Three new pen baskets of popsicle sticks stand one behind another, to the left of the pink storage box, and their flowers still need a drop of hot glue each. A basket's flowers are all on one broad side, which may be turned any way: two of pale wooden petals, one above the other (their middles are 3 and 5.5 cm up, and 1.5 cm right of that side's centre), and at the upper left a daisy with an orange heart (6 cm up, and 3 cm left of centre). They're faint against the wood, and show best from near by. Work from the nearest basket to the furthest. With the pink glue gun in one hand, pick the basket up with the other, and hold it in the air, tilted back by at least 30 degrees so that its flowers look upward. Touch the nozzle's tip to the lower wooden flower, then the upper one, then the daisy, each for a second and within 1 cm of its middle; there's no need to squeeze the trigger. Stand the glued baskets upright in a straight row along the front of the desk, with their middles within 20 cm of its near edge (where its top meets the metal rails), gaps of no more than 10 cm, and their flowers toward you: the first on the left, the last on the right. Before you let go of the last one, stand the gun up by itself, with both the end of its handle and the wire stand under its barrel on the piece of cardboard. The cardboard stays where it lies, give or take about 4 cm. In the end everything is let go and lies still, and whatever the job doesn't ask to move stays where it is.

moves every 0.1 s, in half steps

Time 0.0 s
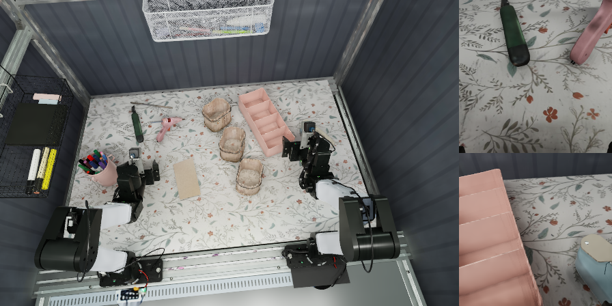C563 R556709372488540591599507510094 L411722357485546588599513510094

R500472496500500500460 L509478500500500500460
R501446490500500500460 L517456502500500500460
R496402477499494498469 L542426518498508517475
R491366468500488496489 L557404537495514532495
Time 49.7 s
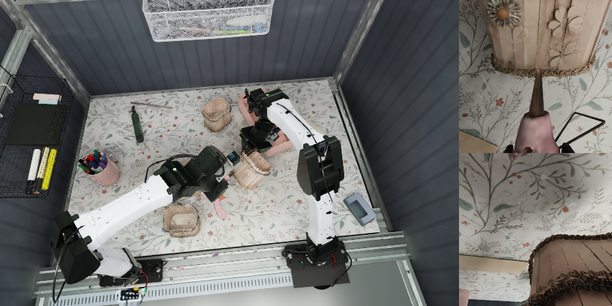C563 R507708352458586472554499416005 L489697324536588531561503421032

L489524467480486530490
L501534472480488530490
L505538476481488531490
L510536485484490525490
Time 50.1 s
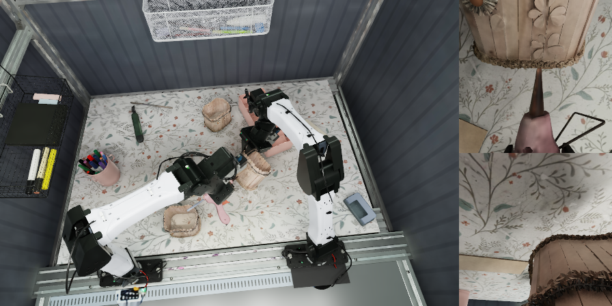C563 R507708352458586472554499416005 L492697320526593525564503423032

L514532492488492520490
L509534500493494516490
L506538503494494515490
L504538507495496512490
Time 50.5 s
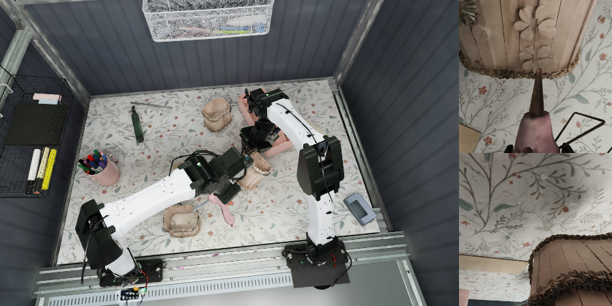C563 R507708352458586472554499416005 L495699320522595523565503424032

L504538507495496512490
L504532507497496511490
L504528507498496508490
L504526507498496508490
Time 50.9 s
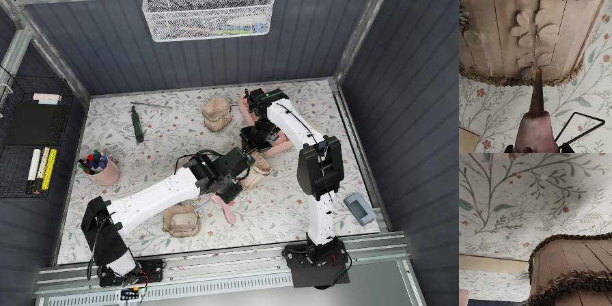C563 R507708352458586472554499416005 L496702321521595522565504424032

L504526507498496508490
L504528507498496508490
L503528505498496508490
L500526504498496508490
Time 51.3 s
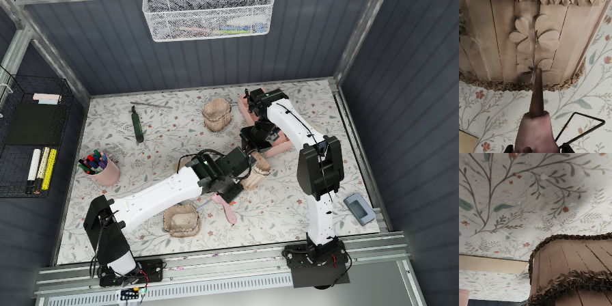C563 R507708352458586472554499416005 L496702321520596522565504424032

L500524504499496507490
L500522504499498507490
L500520504498498505490
L499522503498498505490
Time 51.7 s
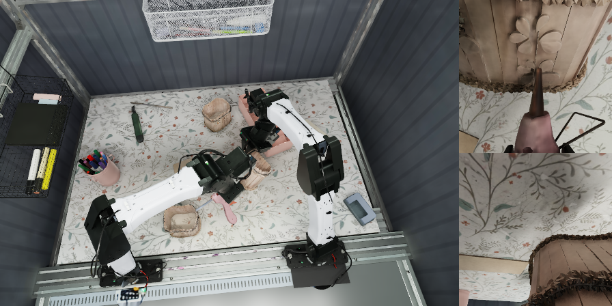C563 R507708352458586472554499416005 L496703322519596522565504424032

L501518502498498505490
L501512502
L500508500
R498498497 L499506498
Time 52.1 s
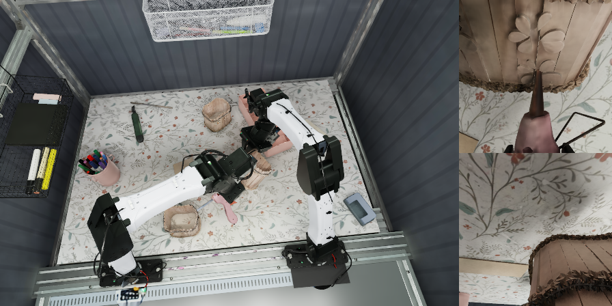C563 R508709353459587473554500416005 L497705322518596522565505425032

R497496495 L497506499
R497496495 L497504499
R497496495 L497504499
R498496497 L497504499
R498496497 L497504499
R497496495 L497504499
R497496495 L499504498
R498498497 L499502498
R498498497
R498498497
R498498497
R498498497
R498498497
R498498497
R498498497
R498498497
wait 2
L485496490
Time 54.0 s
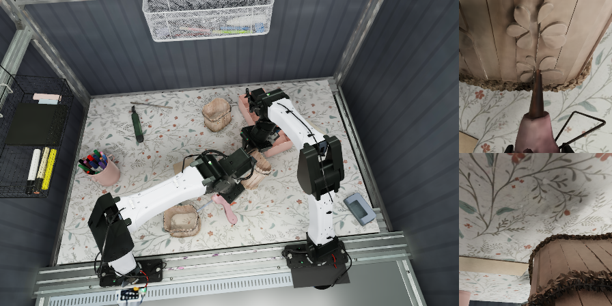C563 R508708353458587473554500416005 L496705322517596522566505425032

L472490479
L466494476497500504490
L465490474497500506490
R505502504 L485466490
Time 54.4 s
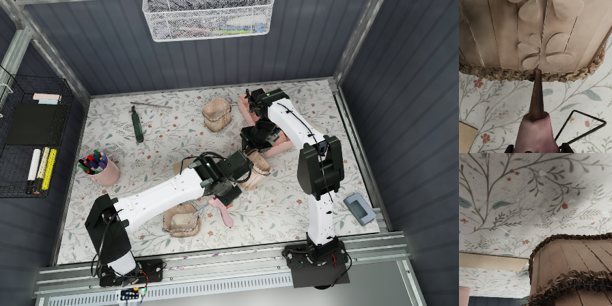C563 R507708352456585471553499416005 L493707320513597519565506424031

R506504506505498497497 L500450500501500497490
R507506508507498496497 L519438514505500493490
R507506512509498495497 L532444524506500490490
R506506510509498495497 L528470521
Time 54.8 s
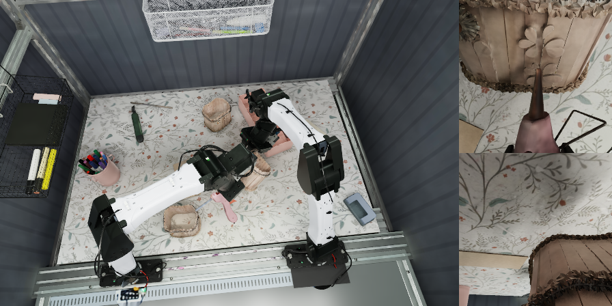C563 R507708351456585470553498415005 L497699322517596522565505425031

R506506510509498495497 L520490516
R505506509507498496497 L510498510
R503504505 L506496506
L503492505
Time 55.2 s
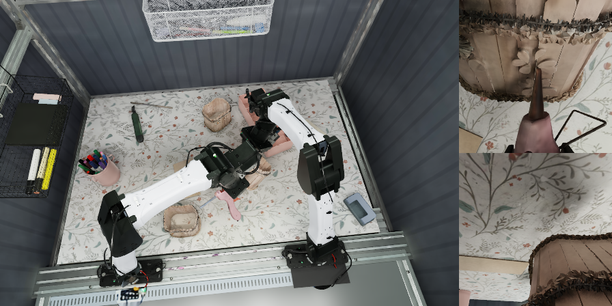C563 R508708352458586472554499416005 L499700324515597521565506424031

L505490504
L506490506
L505492504
L505490504
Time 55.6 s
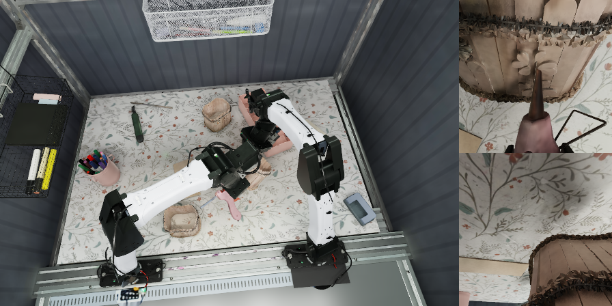C563 R508709352458586472554499416005 L499701324515597520565506424031

L505488504
L505486504
L505486504
L505486504
L504488503
L504490503
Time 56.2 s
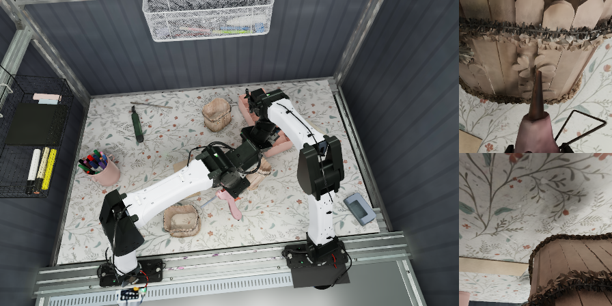C563 R508709352458586473554499416005 L500701324516597521565506424031

L503492501
L503492501
L501492502
L501494502
L501494502
L501494502
L501494502
L498494501
L498494501
L498496501
L498496501
L500496500
L499496498
L499496498
L499496498
hold
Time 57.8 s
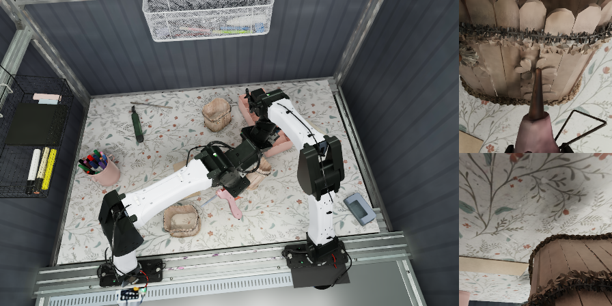C563 R508708352458586473554500416005 L500700324517596521565506424031

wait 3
L500504500
L500506500
L500506500
L500506500
L500506500
L500506500
L500506500
L499506498
L499506498
L499506498
L499506498
L499506498
L499506498
L499506498
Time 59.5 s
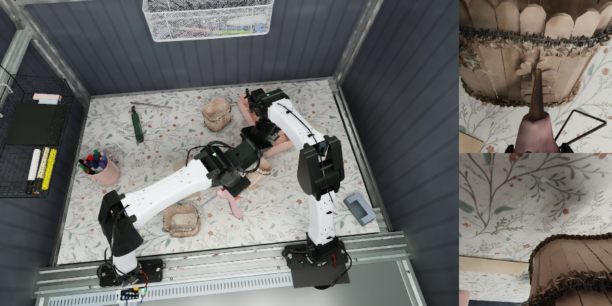C563 R508708352458586472554500416005 L500700325517596522565505424031

L499504498
hold
hold
L500504500
L501506502
L501506502
L501504502
L501504502
L501504502
L500504500
L500504500
L500504500
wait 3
L501506502
L504508503
L504508503
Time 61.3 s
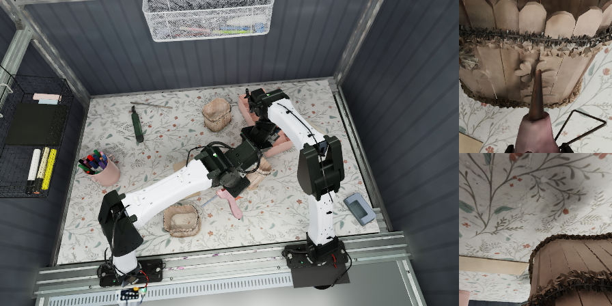C563 R508708352458586472554500416005 L500700325517596522565505424031

L501508502
L501508502
L500508500
L500506500
L500506500
L500506500
L500506500
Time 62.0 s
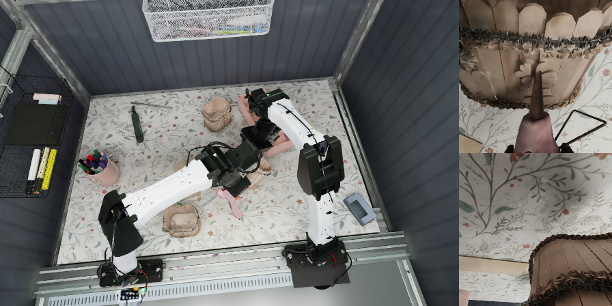C563 R508708352458586473554500416005 L501700325517596522565505424031

L500506500
L500504500
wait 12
L491496491501502502490
L481490483499504503490
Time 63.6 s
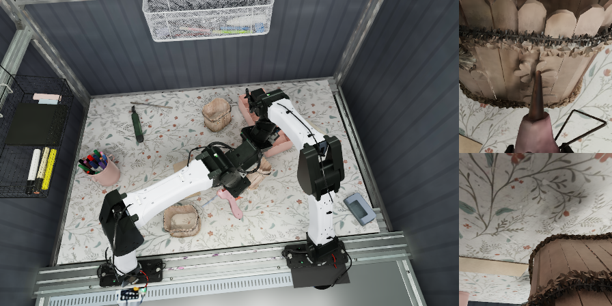C563 R508709353458587473554500416005 L500701325516596521565506424031

L470482492499506503490
L463470504500506500490
L457462526503502496490
L454458544504498495490
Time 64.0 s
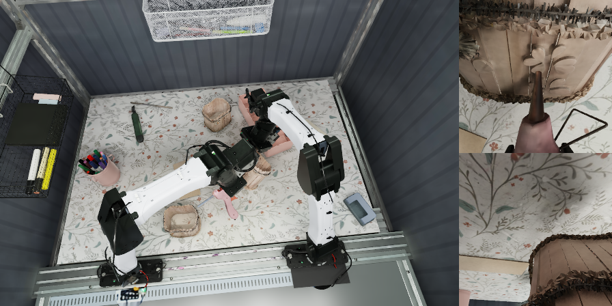C563 R508708352457586473554500416005 L496703326514597518564505423031

L466458546507496492490
L482458542510498490490
R505502504 L501466527510500490490
R505504509505498497497 L515476519509502491490
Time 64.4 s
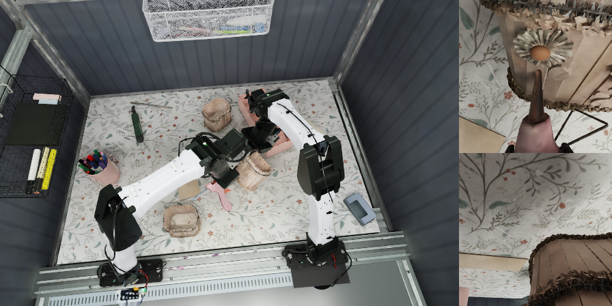C563 R507708351457585470554498416005 L492703332513597518566505425031

R503504510506498499497 L518478515510502492490
R503504510506498499497 L520480516508502493490
R503502510 L520480516508502493490
R499502507 L520480516507502492490
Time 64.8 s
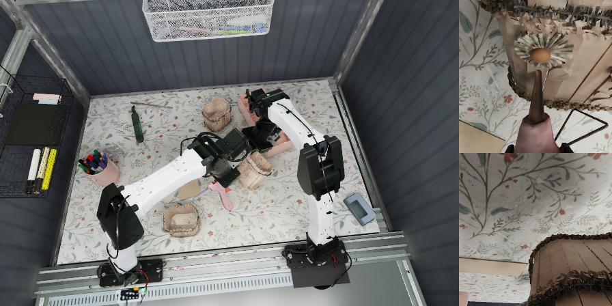C563 R508708352459586472554498416005 L493704332513597518566505425031

R496500505 L518478513507502492490
R495498503 L518478513507502492490
R497498502 L517478514508502493490
R496498500 L518478511508502493490
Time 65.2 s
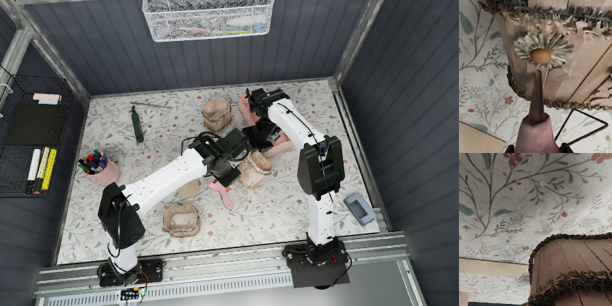C563 R508709353459587473554499416005 L493704333513597519566505425031

R495498498 L518478511507502492490
R496498497 L517478509507502492490
R496498497 L517478509507502492490
R496498497 L517478509507502492490
R496498497 L514480508507502492490
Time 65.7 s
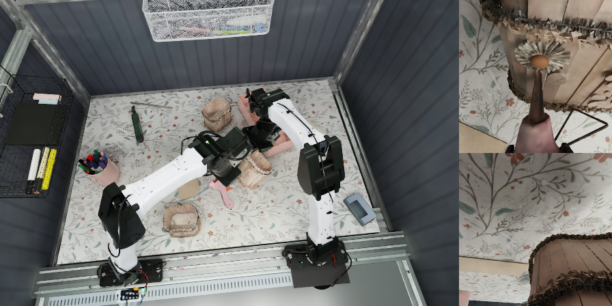C563 R508708353458586473554500416005 L494703334514597520566506425031

L511486508506502494490
L508490507504502495490
L507490505504502495490
L506490506504500495490
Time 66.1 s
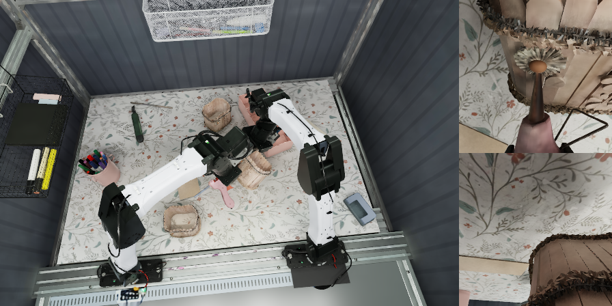C563 R508708353458586473554500416005 L494702334514597520566506425031

L506492503
L507492505
L505492504
L505492504
L505492504
L505492504
L504494503
L504494503
L502494503
hold
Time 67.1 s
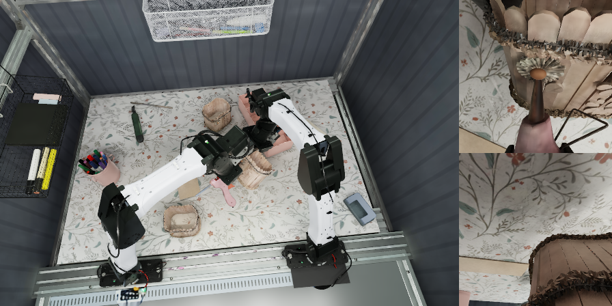C563 R508708353458587473554500416005 L495701335517596522566506425031

L496498497
L495500496
L495502496
L495502496
L495502496
L495502496
L475488484
L455476473
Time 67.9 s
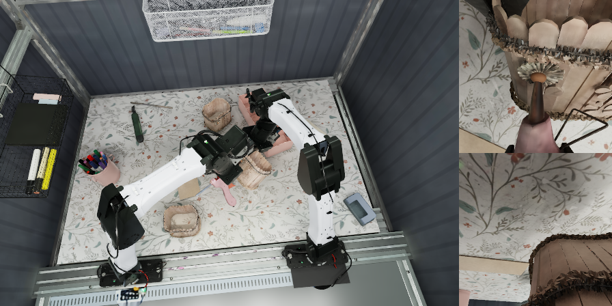C563 R508708353457586473554500416005 L495701335517596523566506425031

L411462467501490497490
R508504507 L371458466501482497490
R506508494513492486497 L337464474502468499490
R492510473520480478497 L326472483502462499490
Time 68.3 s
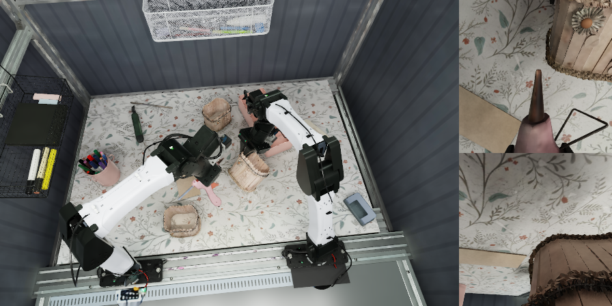C563 R505708349457585470557499418005 L478690332523592531573504432031

R472512438531458469497 L331500484500458500490
R454512413541442466497 L334524482498454501490
R449512405551430465497 L357540481497456502490
R452516410558426465497 L377544484497460502490
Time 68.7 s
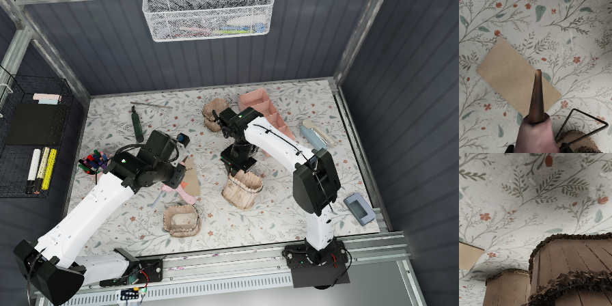C563 R496708333475592471576500435005 L455689332520590539586503449031

R452518419565424468497 L411538488497470502490
R451518424569422473497 L430534489495476503490
R451520436571426479497 L459528488493484504490
R448518444572430485497 L474526487491490505490
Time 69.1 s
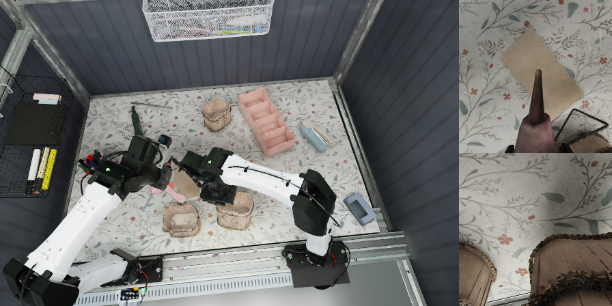C563 R484710308498600491598501480005 L445691332517588545592503460031

R456530470564444492497 L484526484490494506490
R462542489558456497497 L483526482488494507490
R476550518544476501497 L482526480488494507490
R483548539534490504497 L482526480488494507490
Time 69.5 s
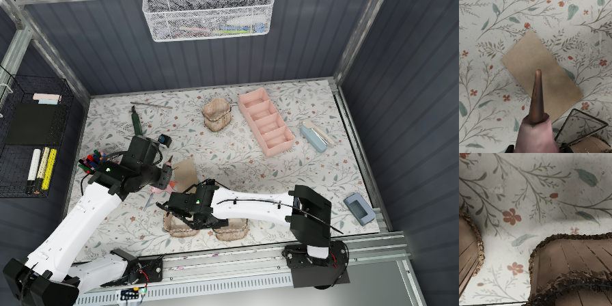C563 R480716298502600507600498503005 L445691333517588545592502461031

R485536547526496506497 L483524482488496507490
R486530545522498506497 L484518484490496508490
R487522539520498503497 L489512488494498506490
R491514537519498501497 L493508492496498505490
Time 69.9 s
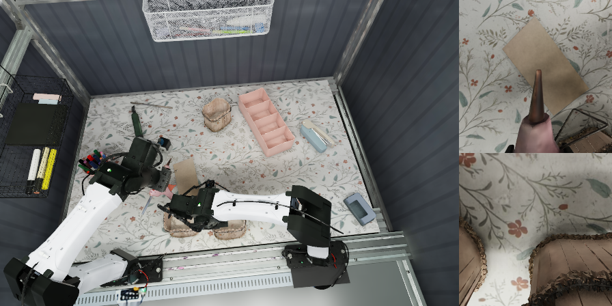C563 R479720300499599511600501504005 L443694331514590542593503463031

R495512537519498501497 L497504495
R497512536518498499497
R499512535517498497497
R498508533517500497497
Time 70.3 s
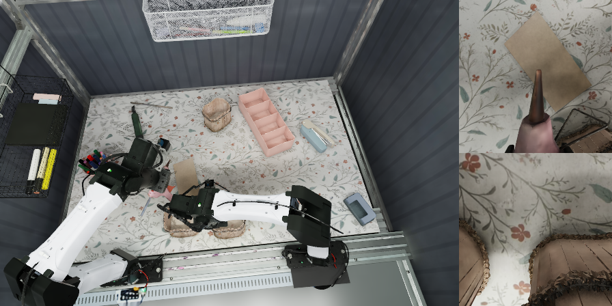C563 R478721301498599513600502505005 L442694330512590541593504463031

R500508530514500497497
R502510524510500497497
R503510514507500496497
R504508507
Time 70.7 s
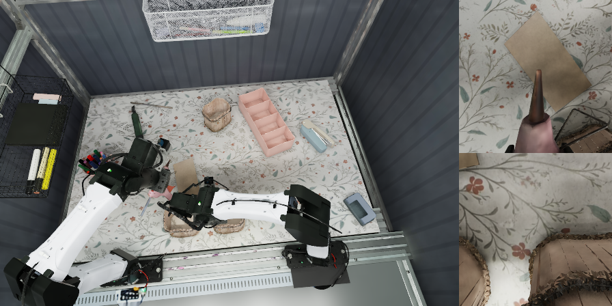C563 R478722304498598519600501504005 L442694330512590541593504463031

hold
hold
hold
R500500496
hold
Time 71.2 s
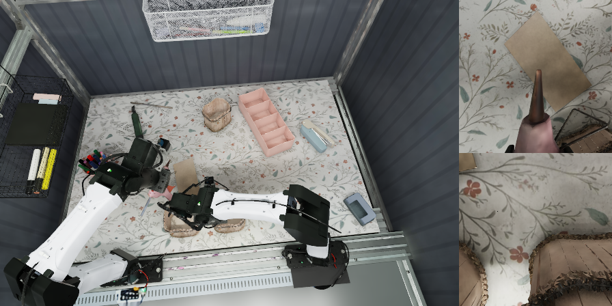C563 R479722304499598520600500504005 L442694330512590541593504463031

R499500498498500501529
R499500498498500501529
R499500498498500501520
hold
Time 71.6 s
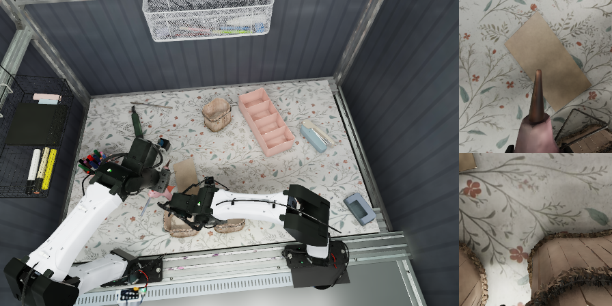C563 R479722304499598519600500504032 L442694330512590541593504463031

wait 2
R500480496
R501462493
R500438491
R495416491
R498406517499500507500
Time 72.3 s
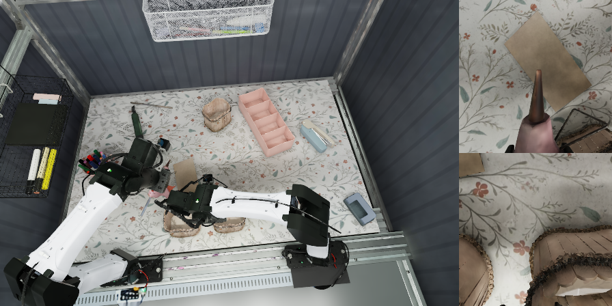C563 R478717305500598519600499504032 L442694330512590541593504463031

R503406542498496508500
R508428587498490513500
R508446626501486518500
R506464646505478520500
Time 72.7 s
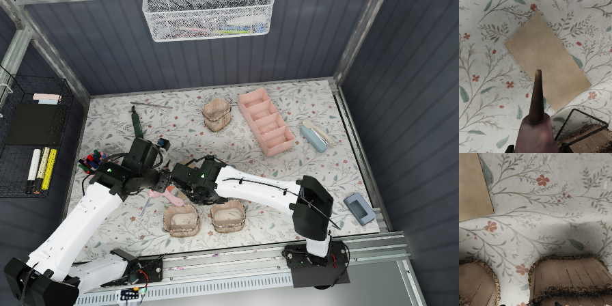C563 R480708319496598518600503505032 L442694330512590541593504463031

R491466647509468525500
R474466650517460527500
R466474652522456527500
R467484654526452522500
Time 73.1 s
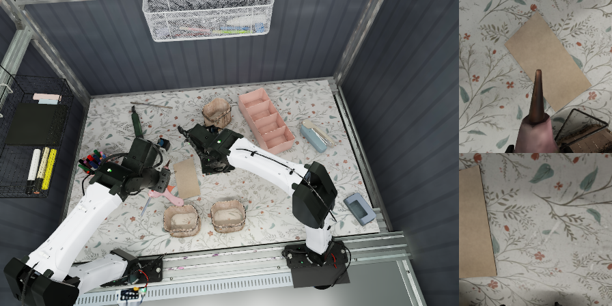C563 R482706344485596523598512517032 L442694330512590541593504463031

R467484658530450520500
R465478664536448519500
R464472665540446519500
R464470662545446514500
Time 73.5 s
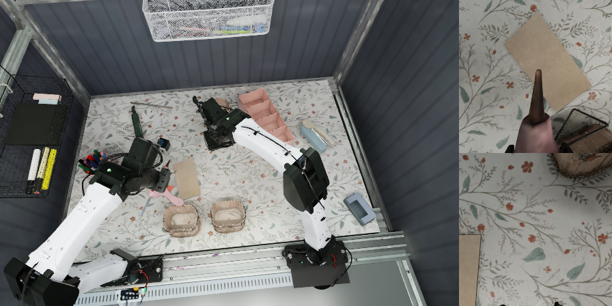C563 R482707369474591532592513538032 L442694330512590541593504463031

R466468656545446511500
R467468638544450510500
R468470619542454509500
R472470589533462507500
